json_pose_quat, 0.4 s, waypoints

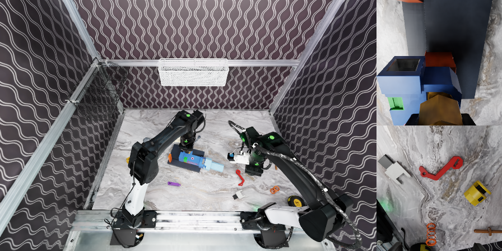R 196 -244 188, 5 -11 -99, 96 -26 8, 58. L 317 54 152, 1 -1 -100, 97 -23 1, 34. Camera -104 45 890, 62 1 -79, 1 -100 0
{"right": {"position": [0.196, -0.244, 0.188], "rotation": [0.062, 0.794, 0.604, -0.014], "gripper": 0.058}, "left": {"position": [0.317, 0.054, 0.152], "rotation": [0.006, 0.786, 0.619, 0.001], "gripper": 0.034}}

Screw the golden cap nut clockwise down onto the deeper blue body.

{"right": {"gripper": 0.060}, "left": {"position": [0.316, 0.055, 0.151], "rotation": [0.003, 0.947, 0.321, 0.003], "gripper": 0.000}}
